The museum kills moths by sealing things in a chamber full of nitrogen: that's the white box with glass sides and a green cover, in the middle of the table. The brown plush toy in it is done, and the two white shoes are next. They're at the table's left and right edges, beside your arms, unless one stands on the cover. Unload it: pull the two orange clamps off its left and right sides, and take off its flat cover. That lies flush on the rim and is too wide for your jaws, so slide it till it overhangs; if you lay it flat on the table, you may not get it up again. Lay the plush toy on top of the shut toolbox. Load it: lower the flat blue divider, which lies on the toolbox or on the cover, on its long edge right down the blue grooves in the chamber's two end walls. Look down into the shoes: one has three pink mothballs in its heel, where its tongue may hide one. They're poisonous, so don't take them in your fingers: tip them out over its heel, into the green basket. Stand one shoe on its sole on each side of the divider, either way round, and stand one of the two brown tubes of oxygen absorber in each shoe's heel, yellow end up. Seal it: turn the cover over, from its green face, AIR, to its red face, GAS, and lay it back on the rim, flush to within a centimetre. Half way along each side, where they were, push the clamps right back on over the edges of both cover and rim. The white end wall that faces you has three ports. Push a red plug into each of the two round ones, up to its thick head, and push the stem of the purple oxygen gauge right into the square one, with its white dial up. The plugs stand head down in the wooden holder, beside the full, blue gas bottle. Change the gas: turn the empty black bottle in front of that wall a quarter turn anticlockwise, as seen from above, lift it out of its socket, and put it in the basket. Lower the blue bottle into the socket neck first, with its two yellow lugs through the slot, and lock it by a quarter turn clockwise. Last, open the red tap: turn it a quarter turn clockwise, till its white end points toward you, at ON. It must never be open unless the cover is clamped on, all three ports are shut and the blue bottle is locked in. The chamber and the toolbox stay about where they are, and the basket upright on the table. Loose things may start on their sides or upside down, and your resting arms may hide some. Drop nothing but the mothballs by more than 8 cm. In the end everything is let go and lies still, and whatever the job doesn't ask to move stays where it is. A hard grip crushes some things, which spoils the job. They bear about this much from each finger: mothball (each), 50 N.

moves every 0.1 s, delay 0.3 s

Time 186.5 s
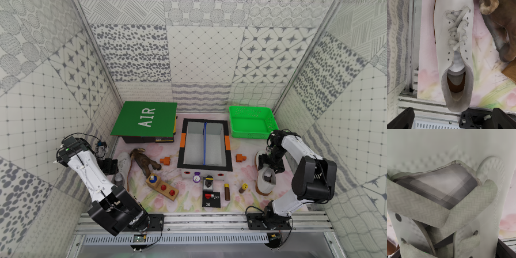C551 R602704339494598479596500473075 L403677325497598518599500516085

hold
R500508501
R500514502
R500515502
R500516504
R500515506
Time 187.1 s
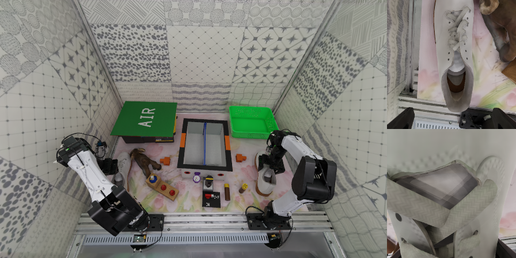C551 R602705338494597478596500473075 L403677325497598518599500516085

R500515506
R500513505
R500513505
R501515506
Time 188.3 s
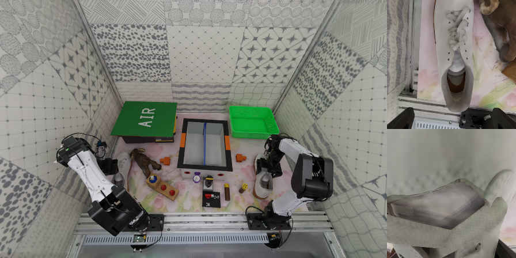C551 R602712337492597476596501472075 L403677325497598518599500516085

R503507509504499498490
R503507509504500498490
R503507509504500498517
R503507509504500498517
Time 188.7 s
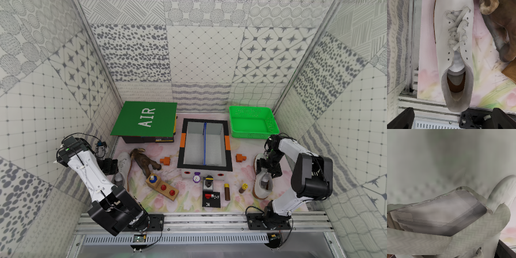C551 R602712337492597475596501472075 L403677325497598518599500516085

R503507509504500498515
R502504504
hold
R499500497
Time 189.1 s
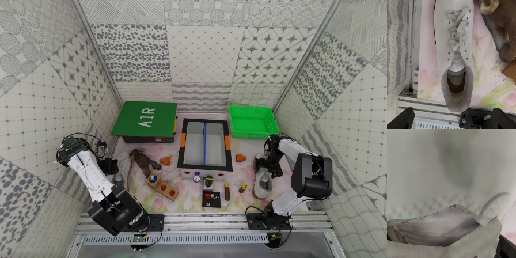C551 R602714340493598479596501472090 L403677325497598518599500516085

R499500497
R499499497
R500483501
R501466504
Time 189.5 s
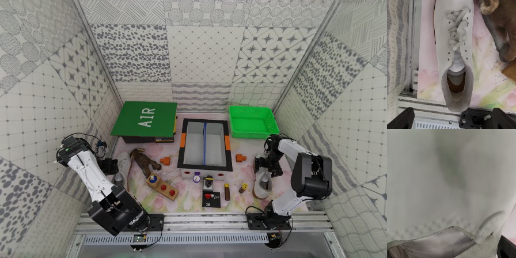C551 R603714340494598480596500472090 L403677325497598518599500516085

R500449502502497498500
R498440497505495495500
R494443479509493492500
R492447469512491489500
R493458465515490487500
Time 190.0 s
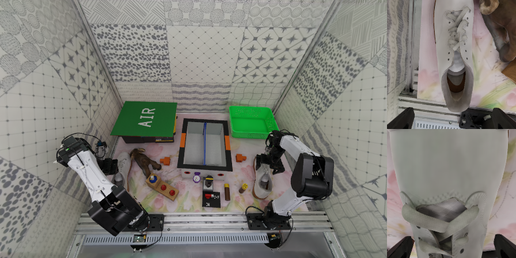C551 R603704342496598482596499473090 L403677325497598518599500516085

R496471463514491487500
R499484474509494490500
R502491479510496491500
R503495483511496491500
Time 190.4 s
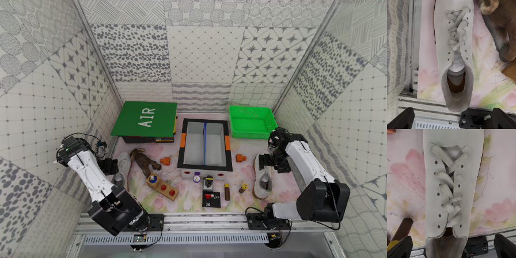C551 R600690333508600498598492483090 L403677325497598518599500516085

R502496484512495492500
R503496490513496493500
R504500495512497494500
R503503497510498495500
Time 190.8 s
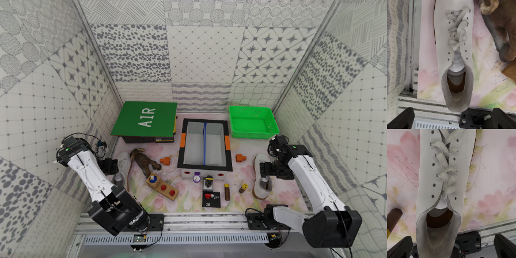C551 R600689324516599506598485487090 L403677325497598518599500516085

R502502500510498496500
R502500502511498496500
R502500502511498497500
R502501501510498497500
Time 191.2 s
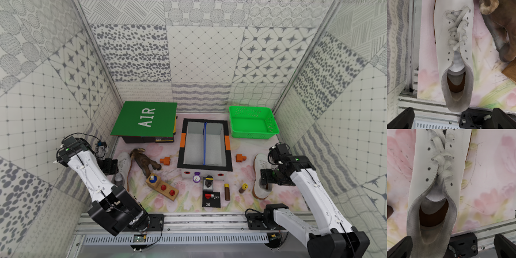C551 R601691321520597513598481489090 L403677325497598518599500516085

R501499503509499498500
R501497505507499498500
R501495507506500499500
R500495508505500499500
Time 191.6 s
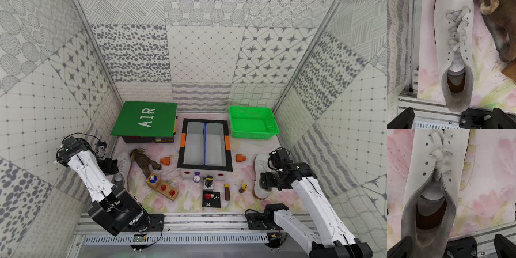C551 R601692319522596519597480490090 L403677325497598518599500516085

R500496507505500499500
R500496507505500499500
R500496506504500500500
R500497504503500500500
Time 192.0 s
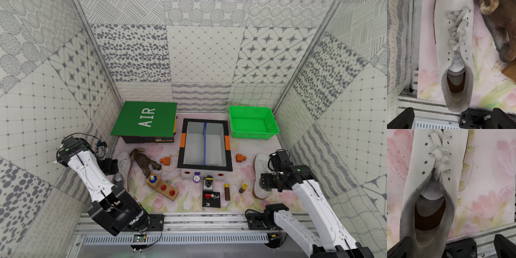C551 R601692319523595521597479489090 L403677325497598518599500516085

R500497503
R500498502
hold
hold
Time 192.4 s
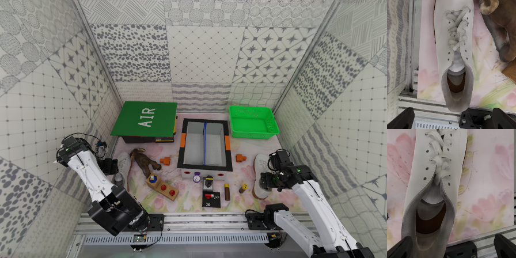C551 R602692320523594524597479489090 L403677325497598518599500516085

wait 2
R500499500501500500460
R500499500501500500460
R500499500500500500464
R500499500500500500485
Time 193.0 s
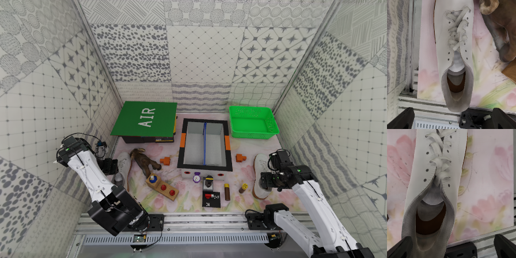C551 R602691320523594524597479489072 L403677325497598518599500516085

R500500500500500500492
hold
hold
hold
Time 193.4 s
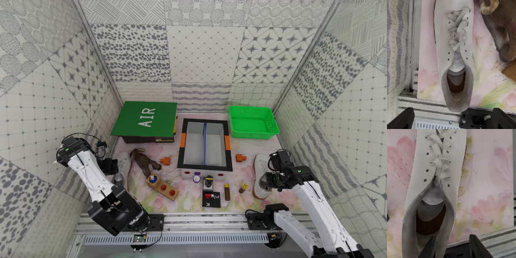C551 R602691320523594525597479488037 L403677325497598518599500516085

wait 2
R500504505501499500500
R501509509502499500500
R502515510
R503521508
R504523506
R504523506
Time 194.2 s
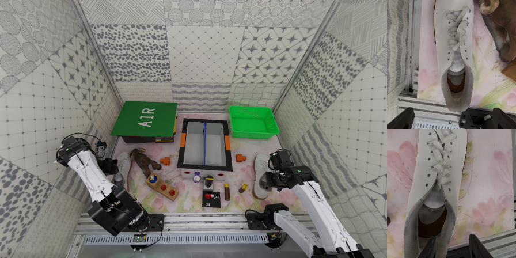C551 R601692322523593528597480488037 L403677325497598518599500516085

R504522506
R503520505
R502517504
R501515502
